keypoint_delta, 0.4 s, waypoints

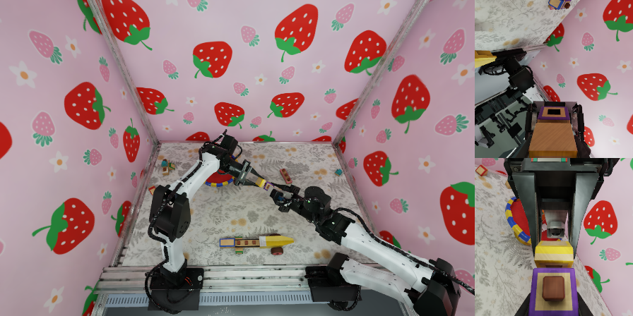R 143 646 379, -67 27 70, 44 -62 66, 31. L 96 641 406, 89 37 -28, 46 -61 65, 31. Camera 904, 1 78 63, 100 -2 0

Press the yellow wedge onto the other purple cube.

R495485498503462517477500476 L520500484485509464512472504
